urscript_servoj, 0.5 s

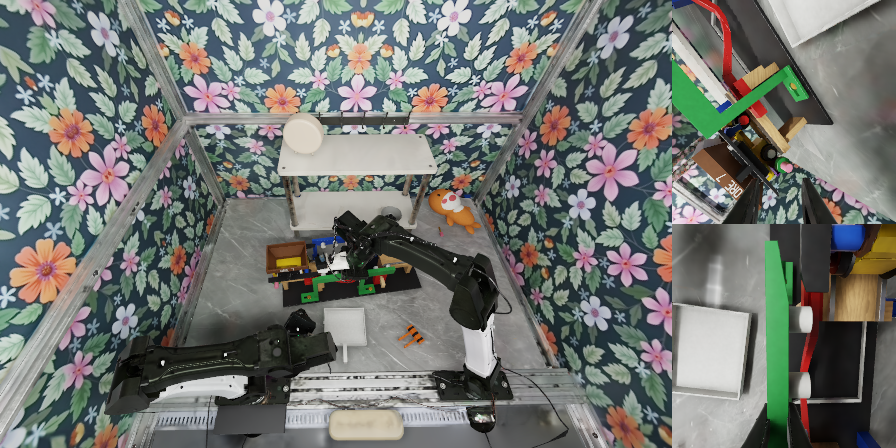R joints 47 116 106 -65 -13 -49, 282 48 151, 0 32 -95, 99 13 4, 11. L joints -79 51 34 -58 -49 49, 157 179 146, 78 -1 -63, -54 51 -67, 31. Camera -125 84 908, 63 -1 -78, -2 -100 0
servoj([0.8284, 2.0301, 1.8527, -1.1371, -0.2185, -0.8589]) # right
rq_move(225) # right
servoj([-1.3727, 0.8960, 0.5909, -1.0057, -0.8551, 0.8599]) # left
rq_move(172) # left

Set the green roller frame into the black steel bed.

servoj([0.8256, 2.0675, 1.8887, -1.1607, -0.2237, -0.8623]) # right
rq_move(255) # right
rq_move(170) # left
